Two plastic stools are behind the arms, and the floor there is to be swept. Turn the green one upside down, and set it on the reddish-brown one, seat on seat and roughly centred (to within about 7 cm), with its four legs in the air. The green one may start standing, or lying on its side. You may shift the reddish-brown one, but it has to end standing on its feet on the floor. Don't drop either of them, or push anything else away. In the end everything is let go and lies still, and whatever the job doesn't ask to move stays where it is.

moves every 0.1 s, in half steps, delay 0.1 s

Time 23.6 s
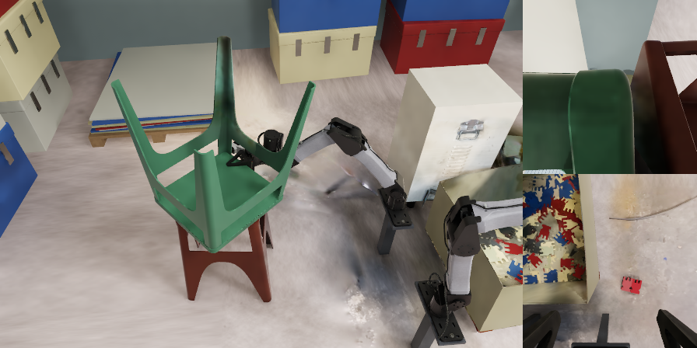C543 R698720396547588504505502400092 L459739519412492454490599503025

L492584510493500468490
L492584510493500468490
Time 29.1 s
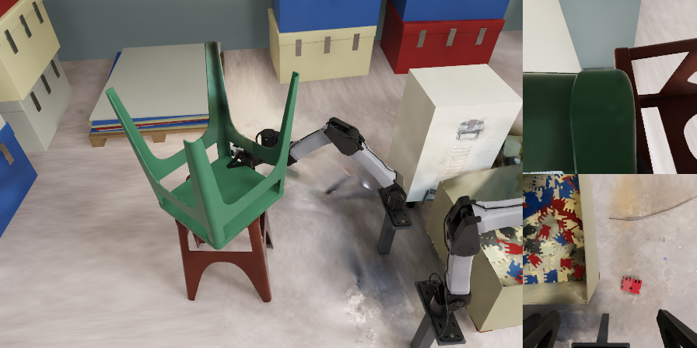C543 R698720396547588504505502400092 L459747525413499451500600498025

L500522527501506494490
L500524527501506494490
L500522527501506494490
L500522527501506494490
L500522527501506494490
L500522527501506494490
L500522527501506494540
L500522527501506494540
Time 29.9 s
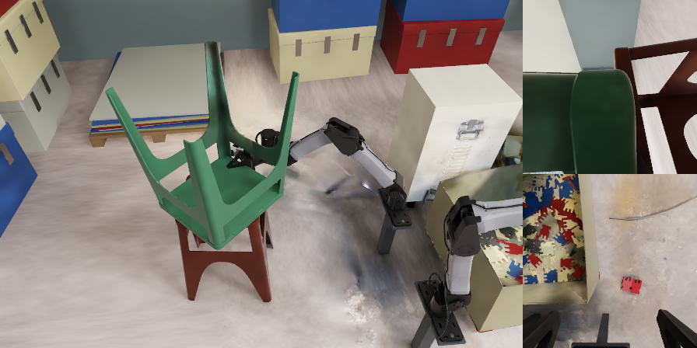C543 R698720396547588504505502400092 L459747525413500451502600498031

L501520525503506495540
L495498485505498505530
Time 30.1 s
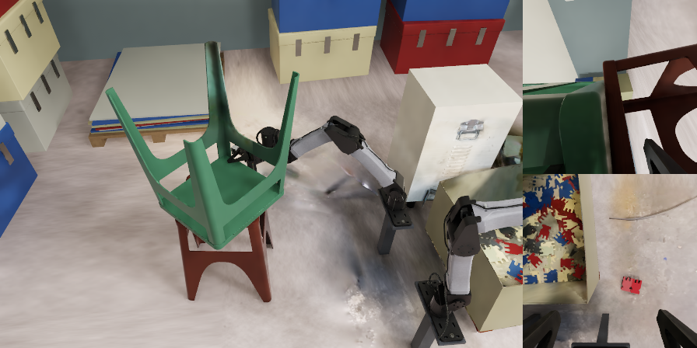C543 R698720396547588504505502400092 L460751532411505455507600497065

L490490461504496509525
L492486463504496511511
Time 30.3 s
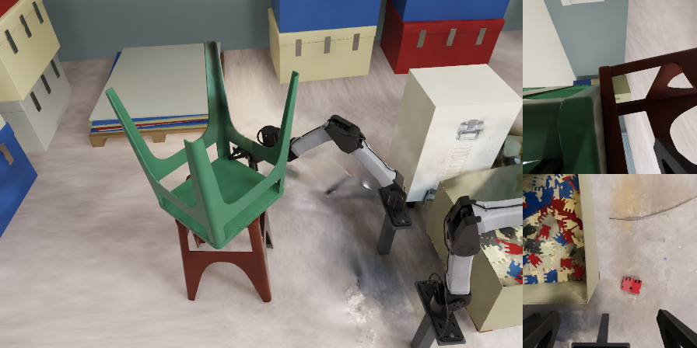C543 R698720396547588504505502400092 L460752534411507456509600497091

L493482468504496511500
L495482476502496511500
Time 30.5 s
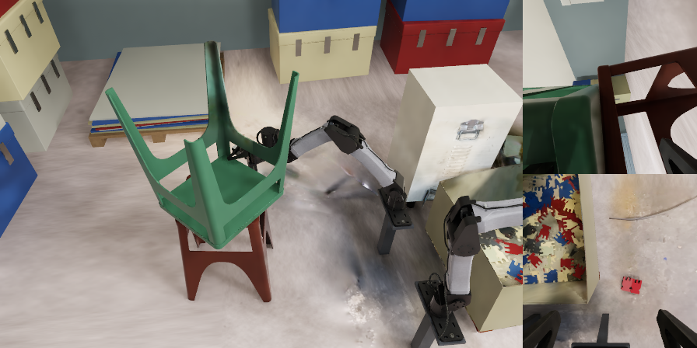C543 R698720396547588504505502400092 L460752532411506455508600498091

L498486489502498509500
L513478499503498507500
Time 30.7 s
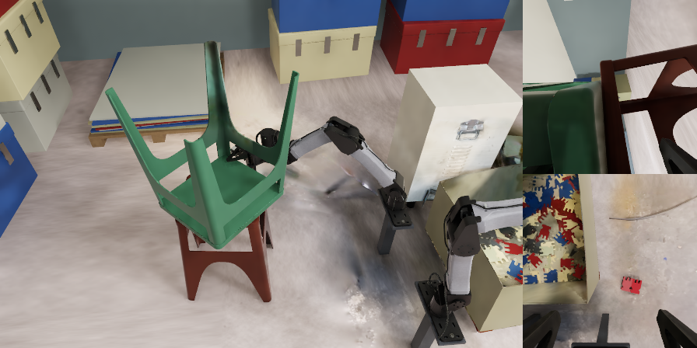C543 R698720396547588504505502400092 L459751530411504454505600499091

L527472500501498506500
L545474508
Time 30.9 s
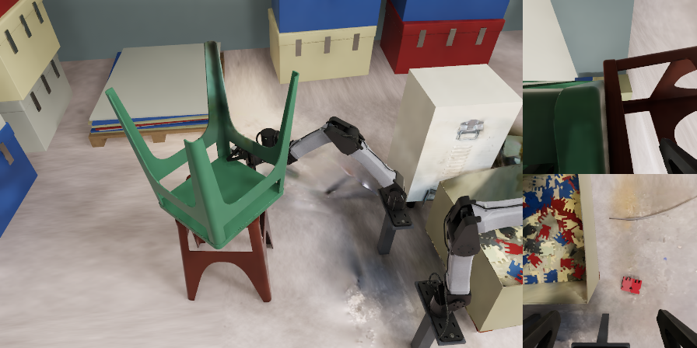C543 R698720396547588504505502400092 L459751529411504454505600499091

L559458519503496507500
L570438527502494509500
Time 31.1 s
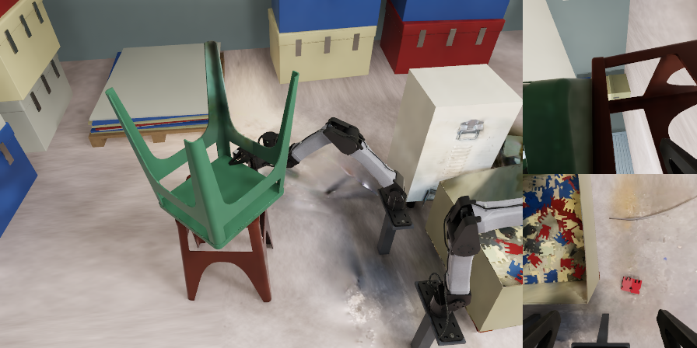C543 R698720396547588504505502400092 L462755529411505455507600498092

L576438537502494509500
L575438539504494509500
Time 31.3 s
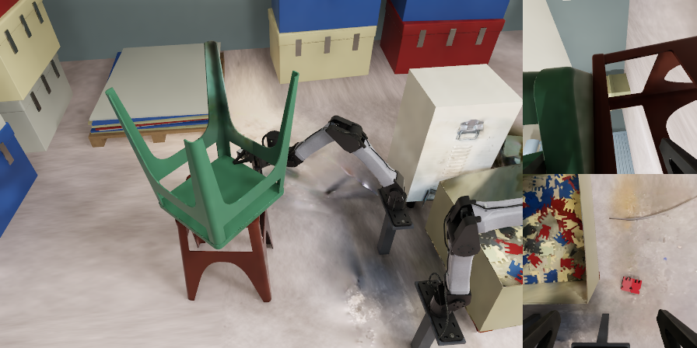C543 R698720396547588504505502400092 L467755532411505455507600497092

L575440533504494509500
L566440527504494509500
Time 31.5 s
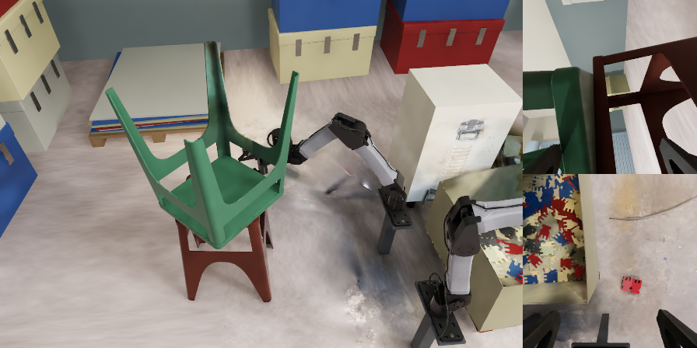C543 R698720396547588504505502400092 L472756536410506456509600497092

L557436521504496511500
L541432511505494513500
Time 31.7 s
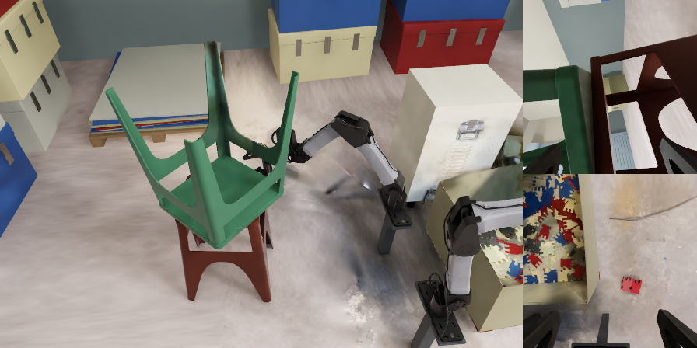C543 R698720396547588504505502400092 L476756538410507457510599496092

L528432502505494513500
L521434498506492511500
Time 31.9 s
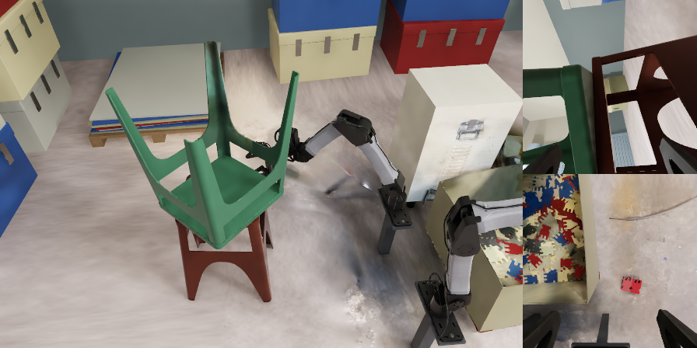C543 R698720396547588504505502400092 L477756539410507457509599496092

L519436498504492511500
L519438498504494511500
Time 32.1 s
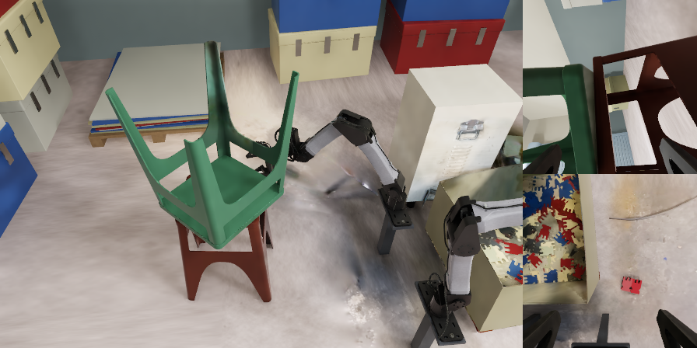C543 R698720396547588504505502400092 L477755539410506457509600496092

L519438498504494511500
L516442499504496509500
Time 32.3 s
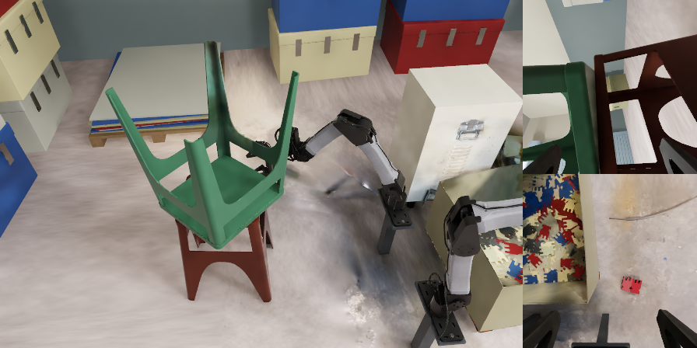C543 R698720396547588504505502400092 L478753538411505455507600497092

L510458500503496507500
L504482499
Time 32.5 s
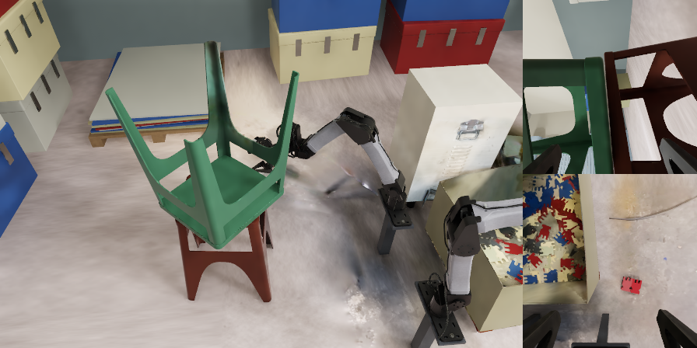C543 R698720396547588504505502400092 L479748539411503455504600498092

L500504498
L498512500
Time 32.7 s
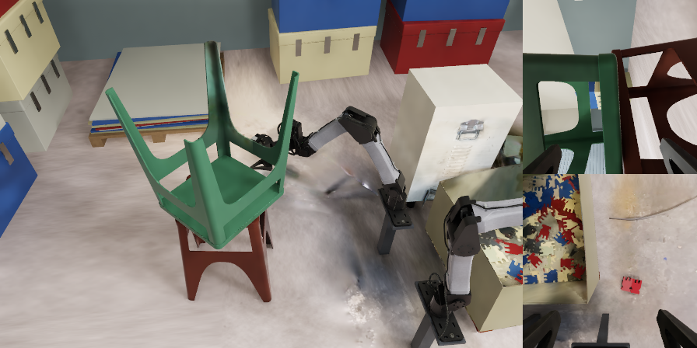C543 R698720396547588504505502400092 L480746538411502454503600499092

L498512502
L498512502
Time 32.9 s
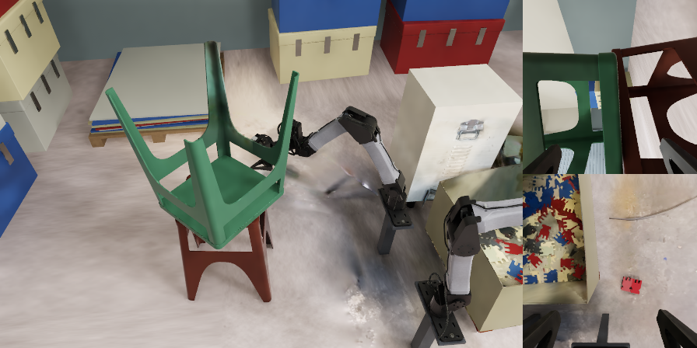C543 R698720396547588504505502400092 L480746538411502454503600499092

L498510502
L498510502
L498510502
L498510502
L498510502
L498508502
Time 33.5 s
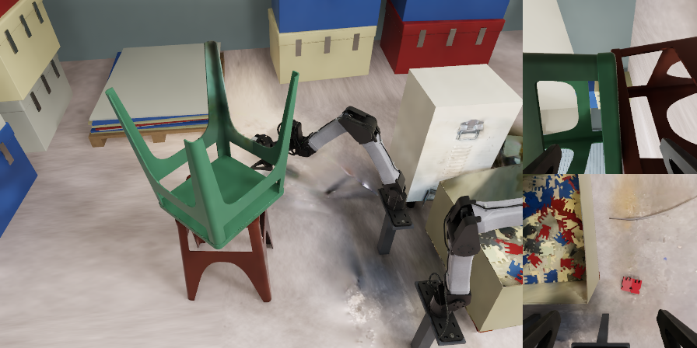C543 R698720396547588504505502400092 L480746538411502454503600499092

L498508502
L498506502
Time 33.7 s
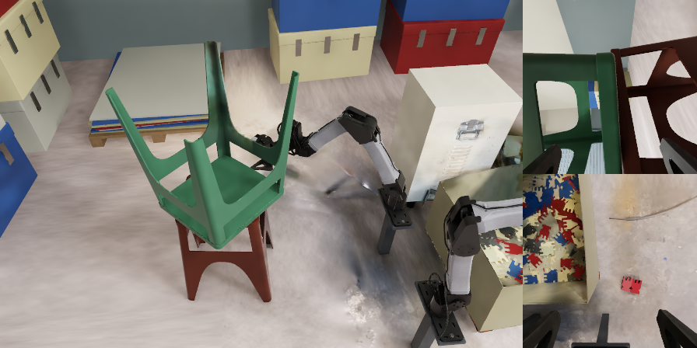C543 R698720396547588504505502400092 L480746538411502454503600498092

L498506502
L498506502
L498506502
L498506502
L498504502
L498504502
L498504502
L498504502
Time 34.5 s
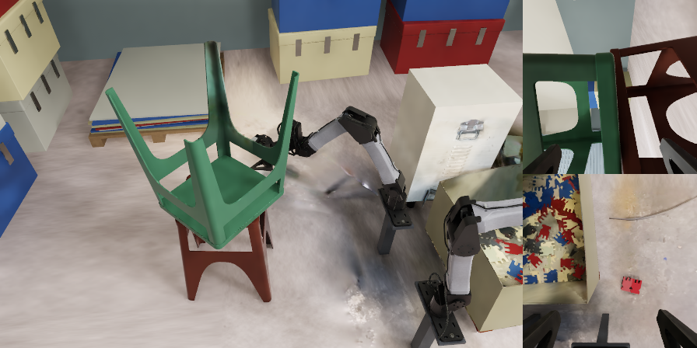C543 R698720396547588504505502400092 L480747538411502454504600498092

hold
hold
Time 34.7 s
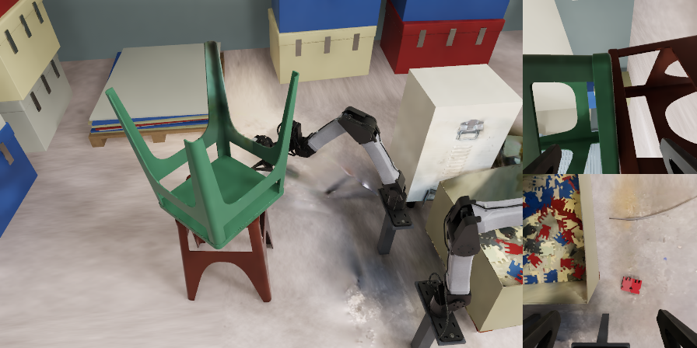C543 R698720396547588504505502400092 L480747538411503454504600498092

done
